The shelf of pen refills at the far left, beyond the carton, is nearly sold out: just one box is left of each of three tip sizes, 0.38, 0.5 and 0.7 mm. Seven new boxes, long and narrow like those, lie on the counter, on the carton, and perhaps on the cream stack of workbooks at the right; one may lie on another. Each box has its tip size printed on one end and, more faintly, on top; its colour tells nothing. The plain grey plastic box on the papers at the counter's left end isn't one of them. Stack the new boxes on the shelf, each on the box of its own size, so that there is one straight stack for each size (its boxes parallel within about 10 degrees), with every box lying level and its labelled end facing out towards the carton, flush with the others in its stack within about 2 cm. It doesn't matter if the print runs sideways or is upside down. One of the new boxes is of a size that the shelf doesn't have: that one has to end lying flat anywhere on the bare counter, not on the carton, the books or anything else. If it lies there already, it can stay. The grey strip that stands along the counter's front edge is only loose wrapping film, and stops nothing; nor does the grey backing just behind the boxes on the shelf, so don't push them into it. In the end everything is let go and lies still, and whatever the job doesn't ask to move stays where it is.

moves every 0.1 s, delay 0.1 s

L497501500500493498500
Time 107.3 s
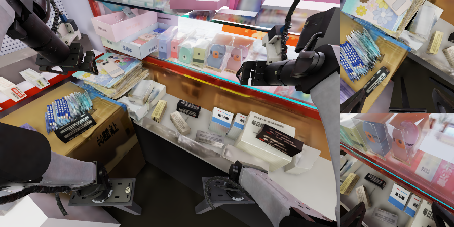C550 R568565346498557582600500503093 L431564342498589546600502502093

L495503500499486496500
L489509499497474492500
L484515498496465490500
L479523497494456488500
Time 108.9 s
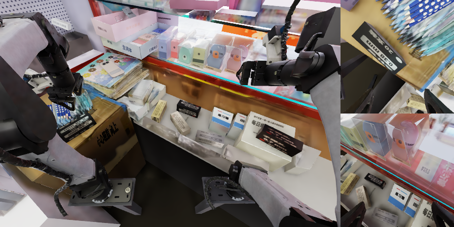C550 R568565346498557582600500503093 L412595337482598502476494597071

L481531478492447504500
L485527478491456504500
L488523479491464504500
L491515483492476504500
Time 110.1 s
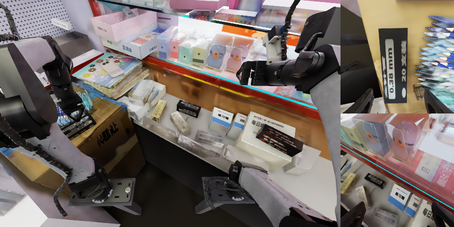C550 R568565346498557582600500503093 L406606332483597485427498568071

L500501490495499500500
L501500493496500499500
L501499495
L501499498
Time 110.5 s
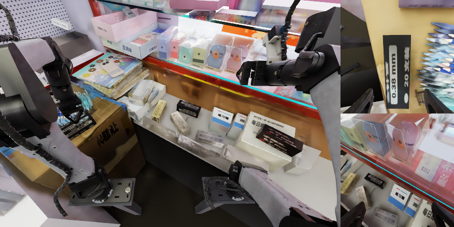C550 R568565346498557582600500503093 L406606329483597480426501567071

hold
hold
hold
hold
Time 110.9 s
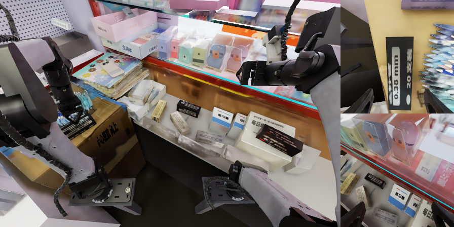C550 R568565346498557582600500503093 L406606329483596480426502567071

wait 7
L495505506503500502500
L490510510506500503500
L491523506505500502500
L493534500502500501500
L497537494499500500500
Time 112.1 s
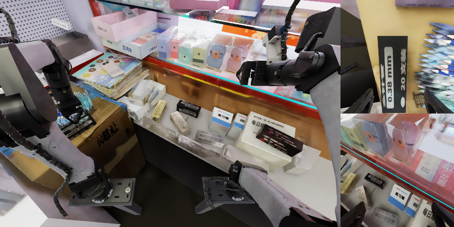C550 R568565346498557582600500503093 L405611329483597481426500567071

L499533494499500500500
L498524497
L498516498500500500500
L498509500
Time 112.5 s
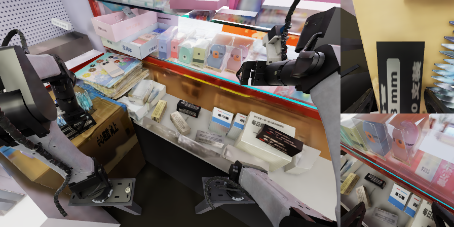C550 R568565346498557582600500503093 L405619327484597480426502567071

L499507500
L500506499
L500506498
L502505496499500500460
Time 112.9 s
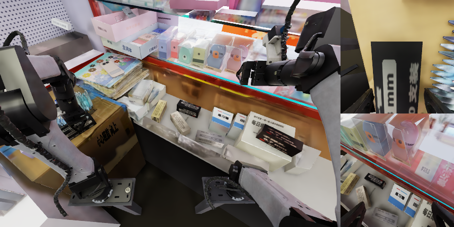C550 R568565346498557582600500503093 L404619328484597480425501567071

L503505493498500499460
L505497488495501498473
L506490484492502497485
L497473489493506499486
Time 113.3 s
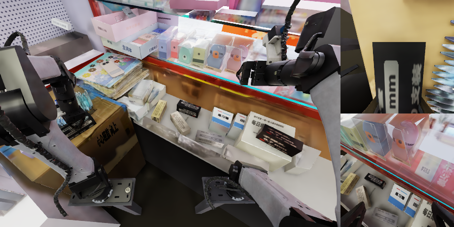C550 R568565346498557582600500503093 L405619327484596479426503567039

L488455497495509500487
L463448511500510503487
L447451516500510504490
L431464514499510503490
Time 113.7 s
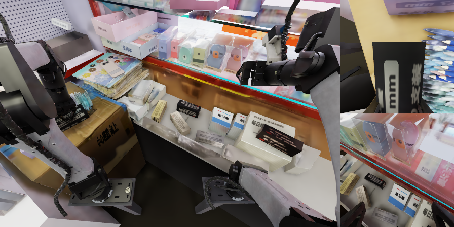C550 R568565346498557582600500503093 L395605331481597482430500571039

L423474513500511502490
L417484507500511502490
L414490504501512502490
L416503497500512501490
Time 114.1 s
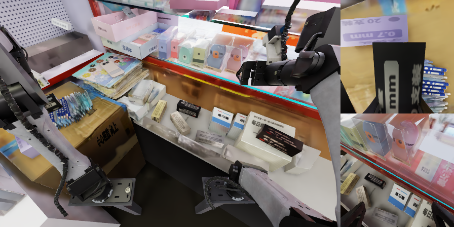C550 R568565346498557582600500503093 L367599336478596486434496575039

L418515493499511499490
L430527493499510499490
L438533498500508500490
L463533502500507500490
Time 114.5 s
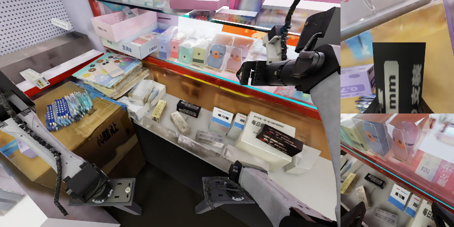C550 R568565346498557582600500503093 L341608331479596484437499578039

L478529506501506501490
L493523505501504500490
L499521504501503500490
L499514504
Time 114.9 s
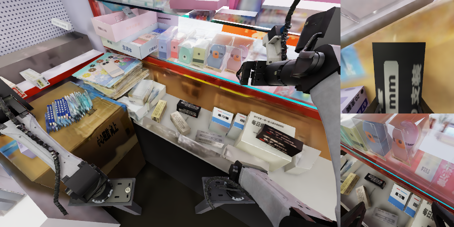C550 R568565346498557582600500503093 L338619330481597482441504580039

L498507504503501501490
L498504505503501501490
L498504504
L499504504
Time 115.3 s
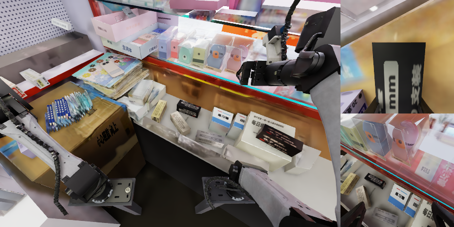C550 R568565346498557582600500503093 L338619330481597482441503581039

L500504504
L501504503501500499529
L503504501501500499529
L509500499499500497520
L514496496498500494500
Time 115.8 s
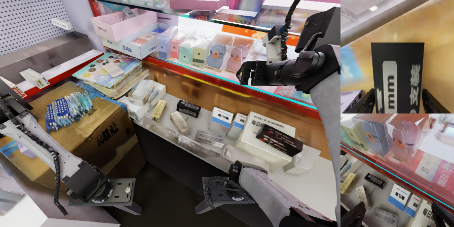C550 R568565346498557582600500503093 L339620330482597482441504581066

L512479502500500497500
L507465510502500501500
L500465515504500504500
L498474513503499504500
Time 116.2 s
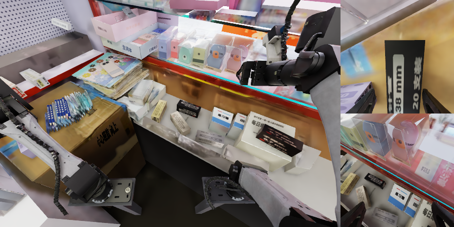C550 R568565346498557582600500503093 L338610330480596483441502581066

L498486505498496506500
L495491498494492510500
L500484499487491520500
L504474504481491529500
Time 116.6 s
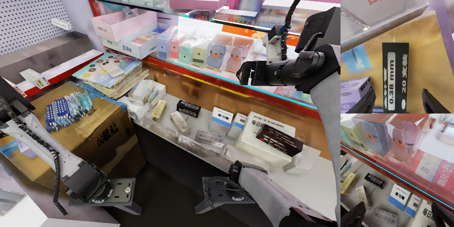C550 R568565346498557582600500503093 L338607330474594477438502578066

L516471519479495537500
L521466532480499543500
L525478530483502538500
L522491524486503533500
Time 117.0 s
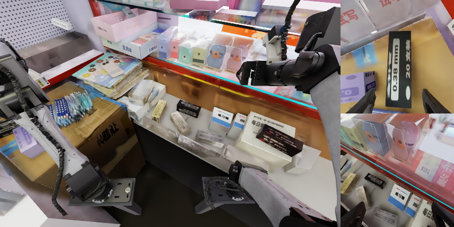C550 R568565346498557582600500503093 L349607340450575457441507581066

L513496511492501524500
L503492501497499518500
L495483500502498515500
L495481500504498512500
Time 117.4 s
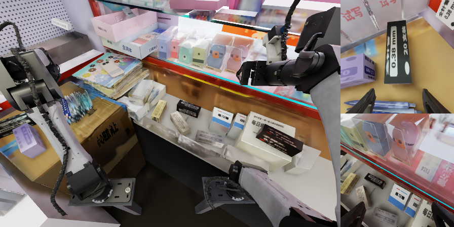C550 R568565346498557582600500503093 L354611342440563451443509582066

L497481501504499509500
L498482501504499508500
L499483501503499507500
L499483501504499507500
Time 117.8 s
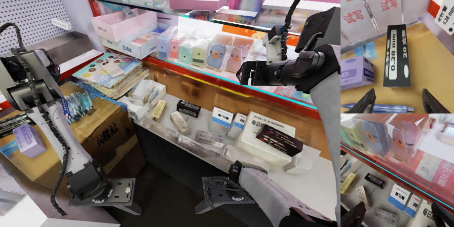C550 R568565346498557582600500503093 L353610342438561450442507581066

L499485501503499506500
L499489500502500504500
L500496500
hold
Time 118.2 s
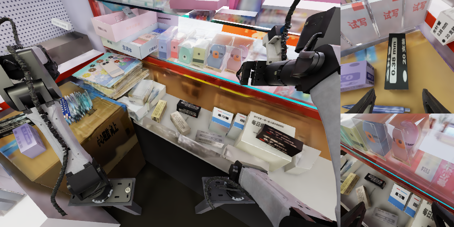C550 R568565346498557582600500503093 L352606342435559452441501581066

L501503501
L501502501
L501502501
L500502501
L500502501
L500502500
L500502500
L500502500
L500502500
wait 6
L499501498
L498500496500499499500
L495500499502500500500
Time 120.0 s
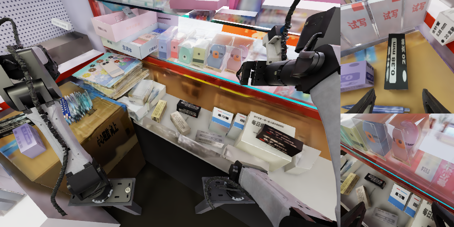C550 R568565346498557582600500503093 L353606342435559452441501581066

L493500504504501502500
L487508500504501502500
L483515495503500502500
L479521487
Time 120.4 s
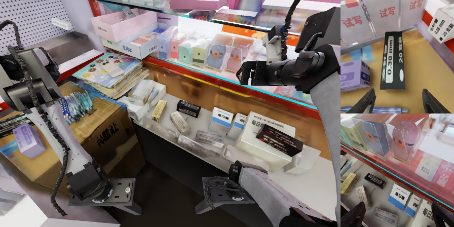C550 R568565346498557582600500503093 L351610342434559453442501582066

L477523484502499501500
L480521483502499501500
L482517485502499501500
L487510491
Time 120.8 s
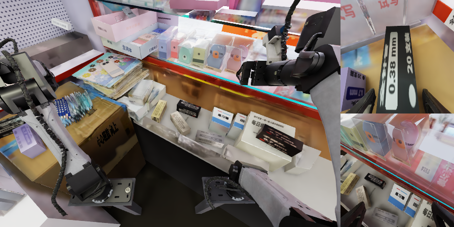C550 R568565346498557582600500503093 L346620335436559450441504581066

L491503496503499501500
L493498500503499502500
L495496500503499501500
L496496500
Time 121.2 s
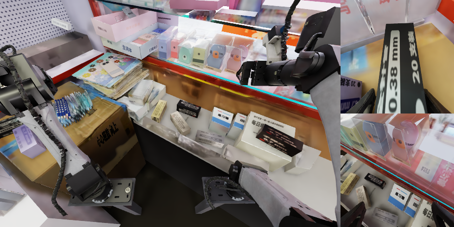C550 R568565346498557582600500503093 L345622334436559450441503581066

L496496500
L497496498502499500460
L498497498501499500460
L499493497500501498477
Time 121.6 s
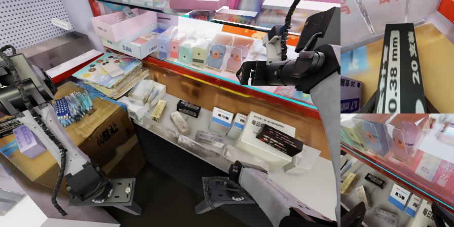C550 R568565346498557582600500503093 L344622334436559450441503581039

L500489497498502496487
L497478509501508494488
L493467522504514493488
L493458533509526490490
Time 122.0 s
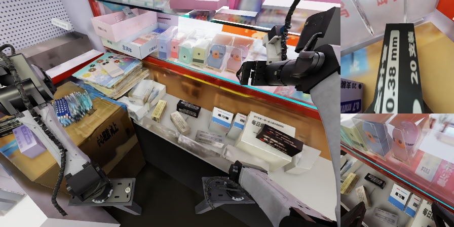C550 R568565346498557582600500503093 L344620335437561453446509584038

L494451539513535488490
L498444527515544489490
L499443515516550491490
L498444502513554499490
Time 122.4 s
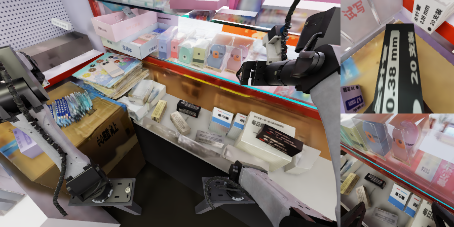C550 R568565346498557582600500503093 L346607340436575483479504598038

L494442501514556507490
L490447503511553516490
L485449504509549522490
L479462507506539522490
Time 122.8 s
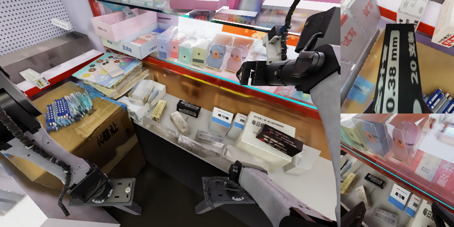C550 R568565346498557582600500503093 L345596331435574518523496597038

L474471509504530521490
L477476513504521518490
L483478515505515515490
L487478515506510512490
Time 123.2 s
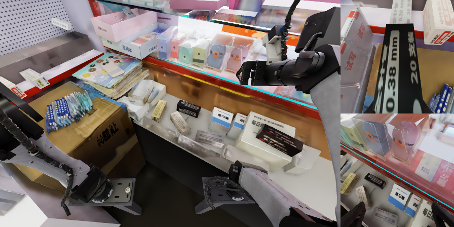C550 R568565346498557582600500503093 L341595329433568531543501590038

L489479514506507509490
L490480512507505508490
L490481510507504508490
L490481510507503507490
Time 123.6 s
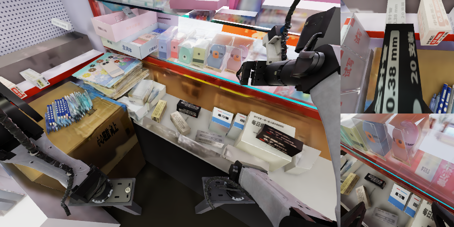C550 R568565346498557582600500503093 L341594330434567533546502589038

L490481510507503507490
L491483509506502507490
L492485508505502506490
L494488505504501505490
